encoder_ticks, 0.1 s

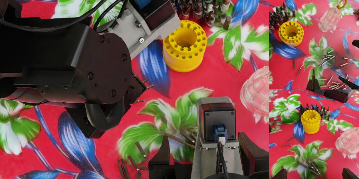R joints 59 97 36 29 3 2, 229 52 66, 48 70 -53, 82 -57 0, 78. L joints -52 59 33 -31 -19 -47, 202 139 96, 57 -21 -79, -6 -97 22, 3. Camera 43 -74 833, 20 27 -94, 80 -60 0
2715,3149,2455,2382,2080,2066,78,1454,2725,2425,1699,1836,1514,3

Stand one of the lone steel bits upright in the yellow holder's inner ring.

2715,3149,2455,2382,2080,2066,77,1527,2757,2510,1634,1948,1431,0
